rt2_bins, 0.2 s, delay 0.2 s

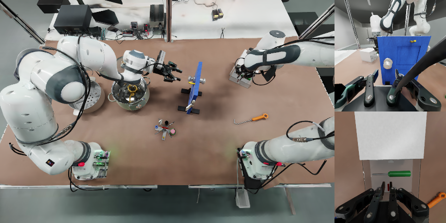R 504 -492 119, 0 1 -100, -52 -85 -1, 15. L 463 -57 205, -20 -94 -28, -98 21 0, 56. Camera -51 22 935, 35 1 -94, 0 -100 -1

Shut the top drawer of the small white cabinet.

0 112 135 137 128 128 128 213 128 128 128 128 128 128 88
